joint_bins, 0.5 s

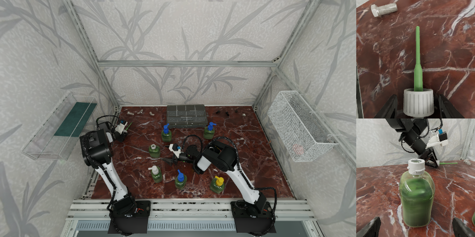R joints 49 140 57 81 -27 -1, 294 148 56, 25 97 -4, 97 -25 0, 82. L joints 26 120 65 5 28 46, 469 456 20, 72 -16 -68, -40 -89 -21, 47. Camera -115 56 886, 64 1 -77, 1 -100 -1

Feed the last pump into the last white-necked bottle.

128 128 128 128 128 128 222 128 128 128 128 128 128 7
